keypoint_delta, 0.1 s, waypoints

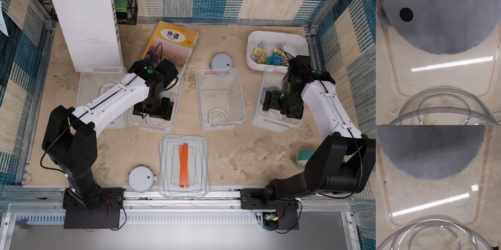R 336 785 298, 1 100 3, 96 0 -26, 78. L -96 792 280, -2 100 -6, 99 1 -16, 79. Camera 877, 2 96 30, 100 -3 0

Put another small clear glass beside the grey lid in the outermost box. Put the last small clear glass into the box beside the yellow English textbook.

R500526503506500498495500500 L500521494498500510509502509
